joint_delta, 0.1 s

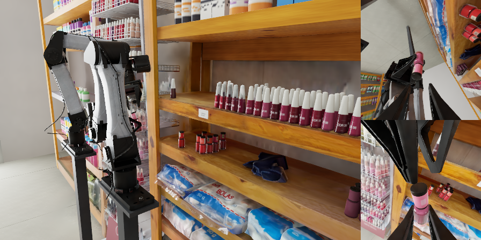R joints 86 101 17 70 70 -6, 179 41 124, 96 26 -8, 28 -91 32, 28. L joints -21 75 67 -76 32 -78, 181 64 200, -10 -53 -84, 83 -51 22, 37. Camera -273 -844 379, 59 78 -23, 80 -60 0

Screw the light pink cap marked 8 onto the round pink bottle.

R498493498513498499487 L491501471534497498499
